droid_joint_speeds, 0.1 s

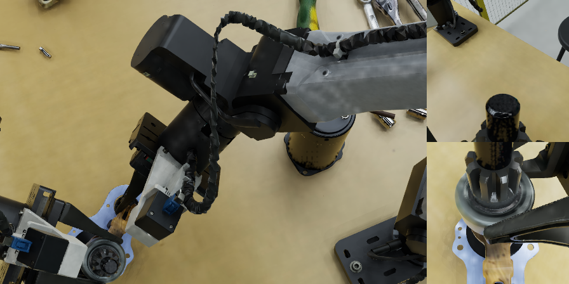R joints 44 82 38 -13 -42 -81, 142 -12 82, -19 76 -62, 71 54 45, 16. L joints -40 90 44 -38 64 97, 97 33 98, -54 -72 -43, -72 66 -21, 44. Camera -74 -15 758, 35 -15 -93, -39 -92 0

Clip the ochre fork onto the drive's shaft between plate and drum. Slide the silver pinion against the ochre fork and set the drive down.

[0.02, 0.02, 0.00, 0.03, 0.01, 0.02, 1.00, 0.00, -0.01, 0.01, -0.02, -0.02, -0.01, 1.00]
